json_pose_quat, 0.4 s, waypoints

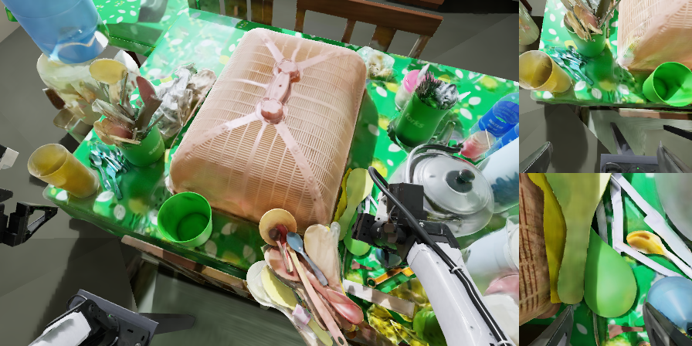R 425 -211 69, 28 10 -95, 3 -99 -10, 62. L 178 423 314, 56 -1 -83, 0 -100 1, 92. Camera 153 -18 768, 43 16 -89, 34 -94 0
{"right": {"position": [0.425, -0.211, 0.069], "rotation": [0.052, -0.989, -0.005, -0.141], "gripper": 0.062}, "left": {"position": [0.178, 0.423, 0.314], "rotation": [0.004, 0.956, 0.000, 0.292], "gripper": 0.092}}

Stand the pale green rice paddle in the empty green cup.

{"right": {"position": [0.518, -0.171, 0.068], "rotation": [0.098, -0.978, 0.051, -0.174], "gripper": 0.061}, "left": {"rotation": [0.005, 0.956, 0.000, 0.292]}}
